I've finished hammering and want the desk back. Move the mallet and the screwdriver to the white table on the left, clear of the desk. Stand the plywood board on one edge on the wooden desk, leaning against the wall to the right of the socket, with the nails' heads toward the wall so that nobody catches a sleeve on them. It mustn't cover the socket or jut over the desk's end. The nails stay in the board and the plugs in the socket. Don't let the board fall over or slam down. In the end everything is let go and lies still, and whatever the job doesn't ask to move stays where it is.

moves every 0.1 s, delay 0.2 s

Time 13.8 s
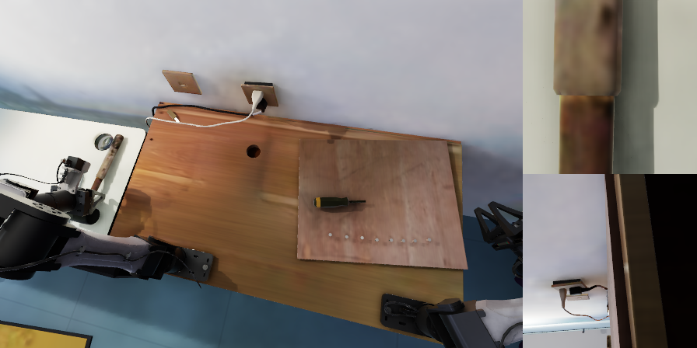C571 R616674281449505586494599491050 L357677298510591539597500477044

L514443498498502500500
L520430501498505503500
L543444503496511505500
L563464505493517507500
L577483504490520507500
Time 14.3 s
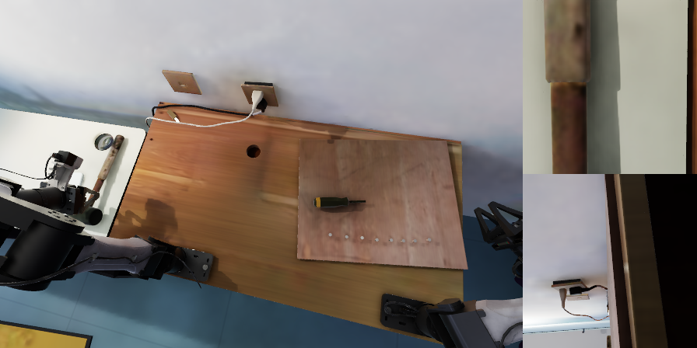C571 R616674281449505586494599491050 L365660296511593535596498473044

L579492500489519507500
L573493501490517509500
L569493502491515510500
L564493503492512510500
L560493504493509509500
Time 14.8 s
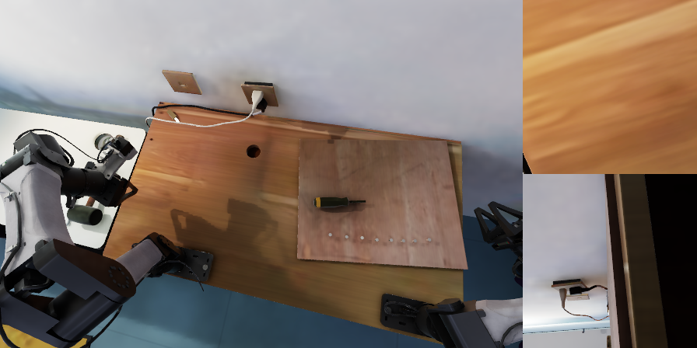C571 R616674281449505586494599491050 L403655297514598517581498441044

L560494505495508509500
L562493507497507508500
L567491510499508507500
L573489514500508506500
L579489516503509504500
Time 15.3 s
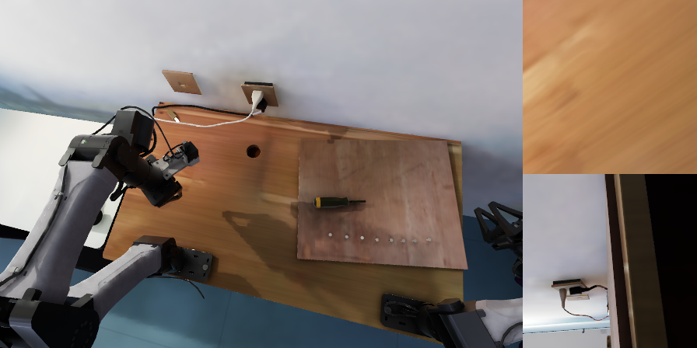C571 R616674281449505586494599491050 L433656292507600499561495421044

L584490514504510502500
L587492512505511500500
L590493510505512499500
L593494508505513497500
L595495505505515496500
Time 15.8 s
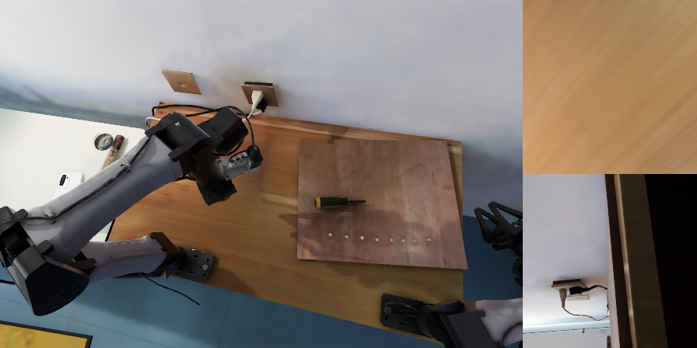C571 R616674281449505586494599491050 L465654291498600493540495409044

L595496503505516496500
L595497500505518496500
L594498499504518496505
L592499497503519496505
L578500498503517497500
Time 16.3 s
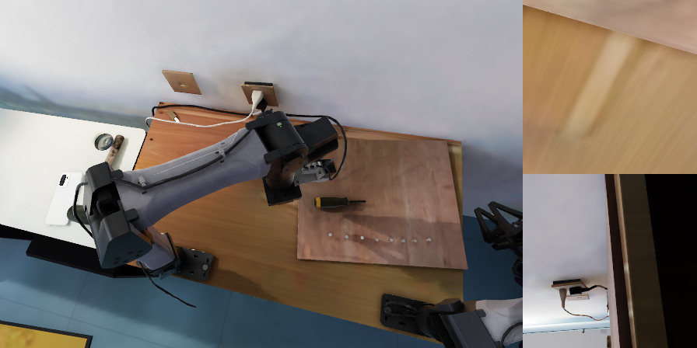C571 R616674281449505586494599491050 L502653288498600495517496402046

L564501498503516498500
L537502499502512499500
L520503502502508499500
L509504503502505499500
L511504504502504498500
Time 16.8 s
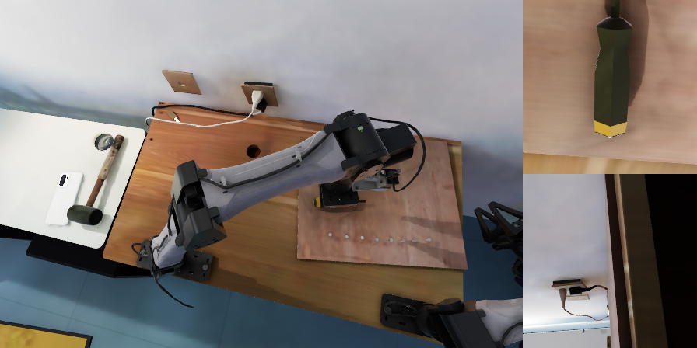C571 R616674281449505586494599491050 L522652286498600496503496400048

L514504505503504497500
L515504505503504496500
L515504505503503496500
L513504504502502497500
L512502503502502496500
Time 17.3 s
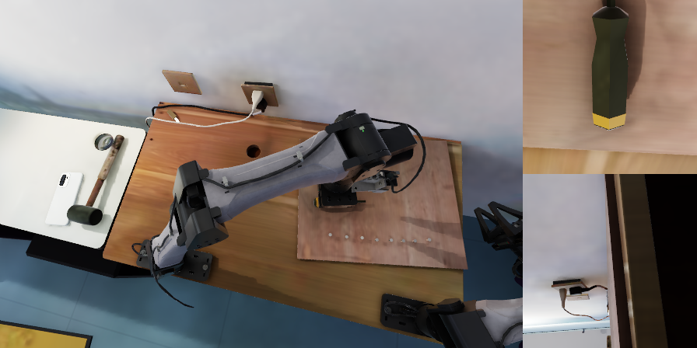C571 R616674281449505586494599491050 L522652286497600496500496400048

L509500502501501497500
L505499501
L502499500
hold
hold
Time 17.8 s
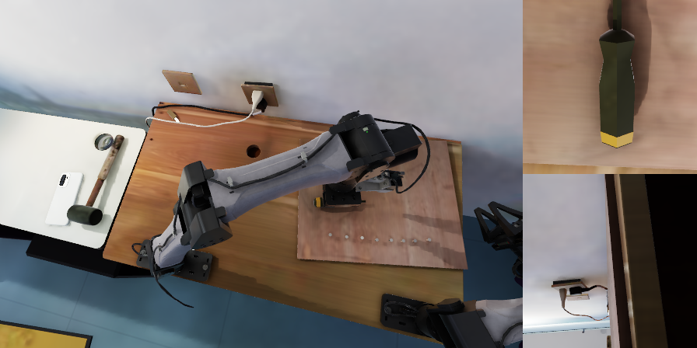C571 R616674281449505586494599491050 L525653287500600498499498400048

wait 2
L499517499
L499534498
L497552497
L501555498
L507543501502499494500
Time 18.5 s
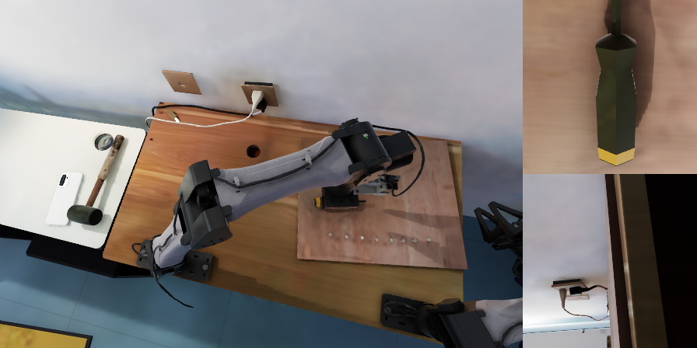C571 R616674281449505586494599491050 L523664286495600496498496400048

L511532503503498492500
L511523503502498492500
L508520502502498495500
L505512502501498496460
L503507501501498498460
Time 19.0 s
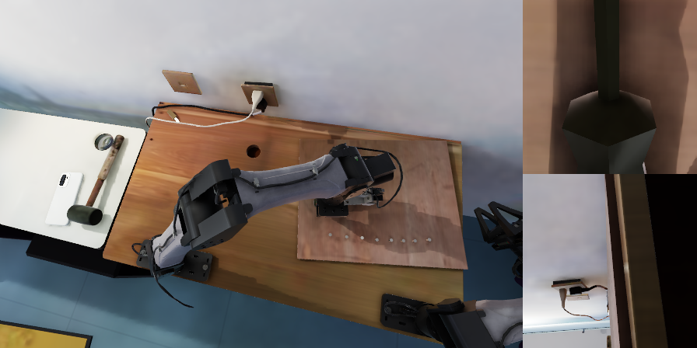C571 R616674281449505586494599491050 L524679286498600497498497400048

L500507501501498499470
L499507502501498499476
L499507502501498499476
L499507502501498499476
L499494502
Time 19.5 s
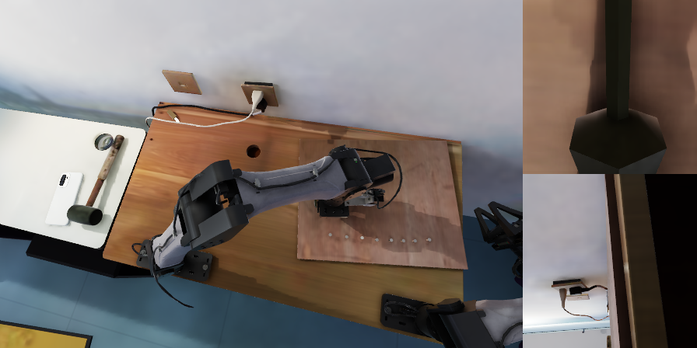C571 R616674281449505586494599491050 L524679285499600497497497400024

L499481502
L499463502
L500445502
L497441501
L490445499
L484462497499498504490
L483474497499498504490
L484483497499498504490
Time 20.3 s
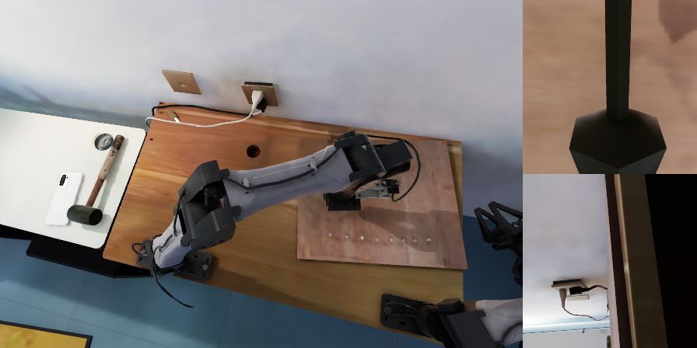C571 R616674281449505586494599491050 L528664287503600498497499400024

L488485498
L491485499
L493485500
L494486500
L496487501
